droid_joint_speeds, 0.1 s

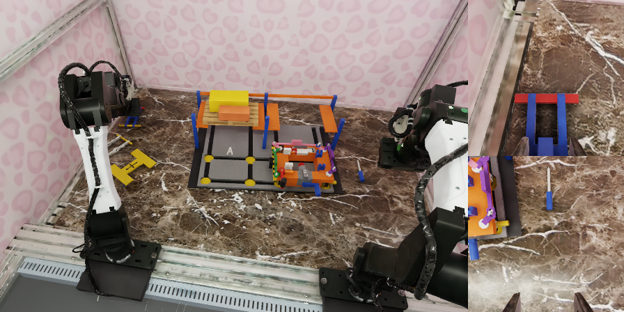R joints -13 62 65 -67 -6 -12, 239 -347 209, 42 -1 -91, -1 -100 1, 42. L joints 22 128 87 -2 12 10, 546 491 38, 70 9 -71, 12 -99 0, 33. Camera -278 -32 746, 67 10 -74, 15 -99 0

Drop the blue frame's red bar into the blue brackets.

[0.00, 0.00, 0.00, 0.00, 0.00, 0.00, 0.56, -0.02, 0.00, -0.01, 0.01, 0.01, -0.03, 1.00]
